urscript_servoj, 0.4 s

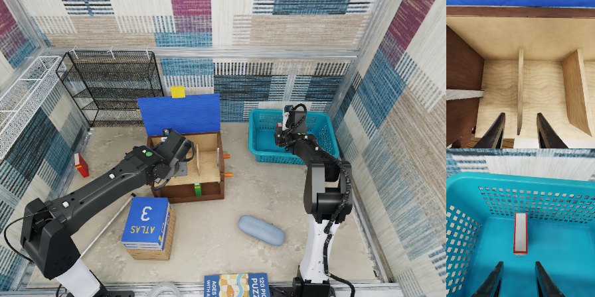R joints -3 120 91 -10 -2 -2, 582 -327 111, 76 -1 -65, -1 -100 0, 35. L joints -40 97 87 -50 -26 -37, 372 93 191, 61 5 -79, 7 -100 0, 35. Camera -115 -61 876, 63 -1 -78, -2 -100 0
servoj([-0.0457, 2.0975, 1.5807, -0.1708, -0.0332, -0.0308]) # right
rq_move(157) # right
servoj([-0.6921, 1.6973, 1.5200, -0.8694, -0.4452, -0.6504]) # left
rq_move(157) # left

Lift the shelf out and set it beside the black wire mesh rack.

servoj([0.0349, 1.7884, 1.2353, -0.0106, -0.1075, 0.3481]) # right
rq_move(154) # right
servoj([-0.6414, 1.7695, 1.4659, -0.7236, -0.4184, -0.5968]) # left
rq_move(154) # left
